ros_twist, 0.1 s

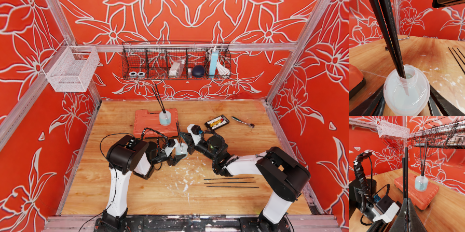R 349 34 181, 63 78 -4, 78 -63 3, 2. L 345 35 40, 41 -90 -18, -91 -41 1, 68. Camera -130 69 877, 65 0 -76, 0 -100 0

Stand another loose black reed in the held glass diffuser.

right_twist: {linear: {x: -0.001, y: -0.006, z: -0.013}, angular: {x: 0.00, y: 0.00, z: 0.00}}
right_gripper: {position: 0.000}
left_twist: {linear: {x: 0.000, y: 0.000, z: 0.000}, angular: {x: 0.00, y: 0.00, z: 0.00}}
left_gripper: {position: 0.059}
